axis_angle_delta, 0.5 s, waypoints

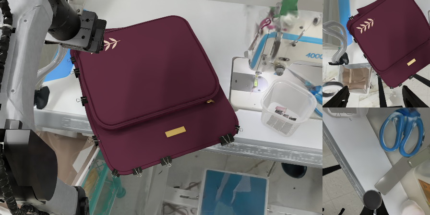R 333 -363 75, 23 29 -93, 88 -47 8, 6. L 290 275 282, 44 -4 -90, -7 -100 0, 78. Camera -211 28 821, 57 10 -82, 17 -99 0

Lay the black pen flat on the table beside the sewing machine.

right position: 1.2 1.7 -3.5; rotation: -0.17 0.75 0.64 0.4; gripper: 0.0
left position: 6.8 -3.9 -9.0; rotation: 0.07 0.24 -0.97 10.6; gripper: 5.6
